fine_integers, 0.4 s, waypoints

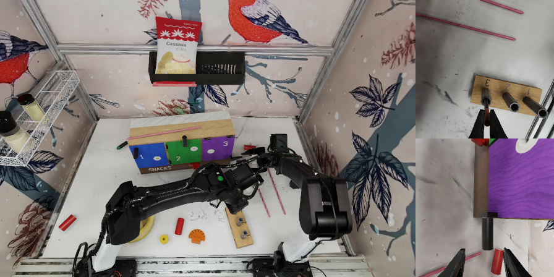R 399 -210 108, 48 57 -67, 76 10 64, 42. L 200 -157 133, 17 -36 -92, -90 -43 0, 5. Camera -116 -31 883, 63 -2 -77, -1 -100 2
39920,-21046,10778,16382,22889,12557,4237,20019,-15723,13317,24324,-15401,5072,471

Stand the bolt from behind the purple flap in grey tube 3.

39917,-21046,10699,16403,22901,12546,4164,20034,-15847,11775,24184,-15311,5263,0
